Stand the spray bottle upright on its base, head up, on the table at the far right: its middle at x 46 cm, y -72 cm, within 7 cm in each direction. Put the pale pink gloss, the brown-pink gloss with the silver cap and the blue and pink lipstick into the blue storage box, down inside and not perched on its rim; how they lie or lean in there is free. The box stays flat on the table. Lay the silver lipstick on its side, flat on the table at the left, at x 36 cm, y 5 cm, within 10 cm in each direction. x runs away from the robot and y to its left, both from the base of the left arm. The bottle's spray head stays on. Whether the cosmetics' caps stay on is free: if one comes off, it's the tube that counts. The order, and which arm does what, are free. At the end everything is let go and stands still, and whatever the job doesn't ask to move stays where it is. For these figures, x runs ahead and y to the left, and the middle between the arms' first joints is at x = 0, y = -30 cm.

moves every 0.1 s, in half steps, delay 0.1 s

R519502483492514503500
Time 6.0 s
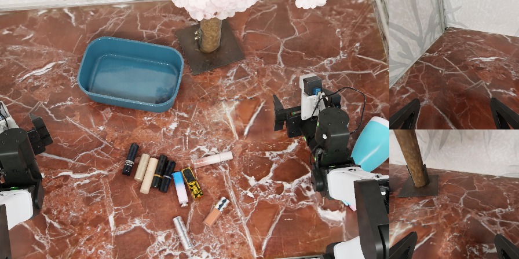C567 R561764386479533592597496523095 L401769369458542580589503545096

R539502467484526505500
R556502452475538508500
R567508445471544508500
R571526441463548509500
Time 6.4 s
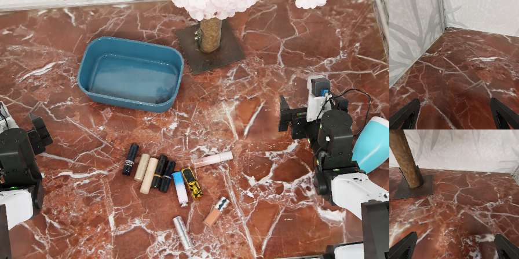C567 R567760381490536593599500510095 L401769369458542580589503545096

R573538438459548509500
R573538436459550509500
R575526438461550509500
R575516442463550509500
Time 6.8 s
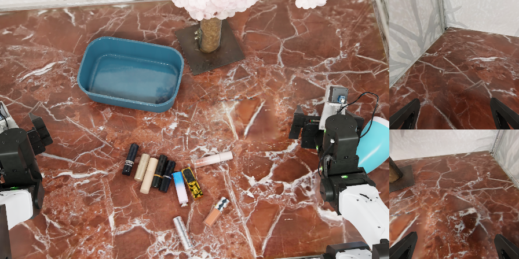C567 R576763372508552585599504488095 L401769369458542580589503545096

R575512440465550509500
R573512438465550509500
R571514433465550509500
R550510450473536506500
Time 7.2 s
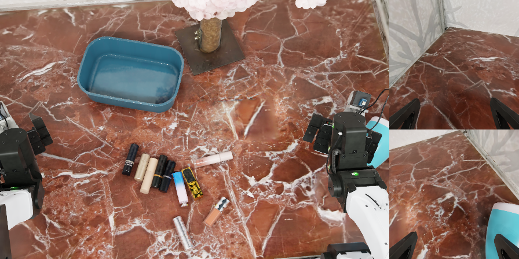C567 R586764365524565573593506465095 L401769369458542580589503545096

R546506451476534504500
R542504455480532504500
R544498457482532505500
R533496468488524503500
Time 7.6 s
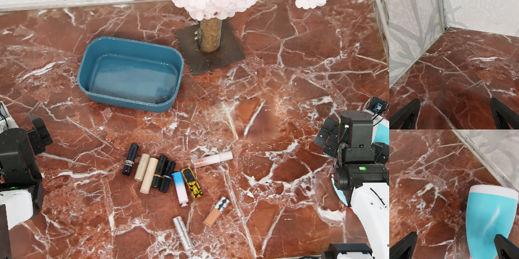C567 R592766359532573561587504451095 L401769369458542580589503545096

R528496472488520501500
R526494476490518501500
R526490478490518501500
R524490482492518499500
